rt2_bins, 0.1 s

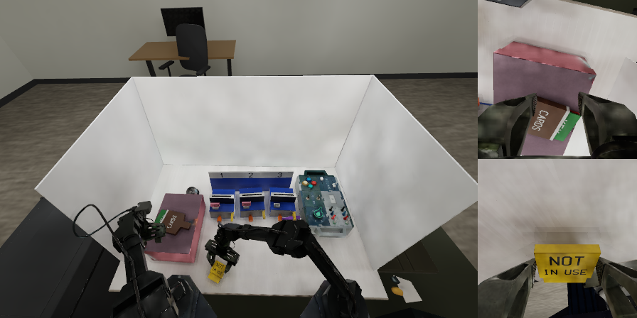R 145 160 40, -37 17 -91, -43 -90 1, 60. L 179 406 228, 9 2 -100, -19 98 0, 49. Camera -123 36 1010, 69 4 -72, 3 -100 -3

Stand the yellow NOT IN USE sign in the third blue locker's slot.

0 127 128 128 128 128 128 72 128 128 128 128 128 128 65
